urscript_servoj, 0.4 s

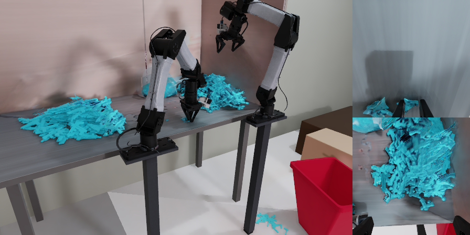R joints 15 77 97 -84 7 14, 272 -258 312, 44 -1 -90, -1 -100 0, 95. L joints -59 112 70 -48 0 30, 171 17 15, -1 0 -100, -100 -1 1, 19. Camera -767 620 505, 80 -45 -40, -49 -87 0
servoj([0.2695, 1.3467, 1.6931, -1.4719, 0.1224, 0.2480]) # right
rq_move(0) # right
servoj([-1.0357, 1.9578, 1.2150, -0.8378, 0.0080, 0.5170]) # left
rq_move(203) # left

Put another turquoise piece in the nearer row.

servoj([-1.0366, 1.9670, 1.2231, -0.8421, 0.0017, 0.5079]) # left
rq_move(226) # left
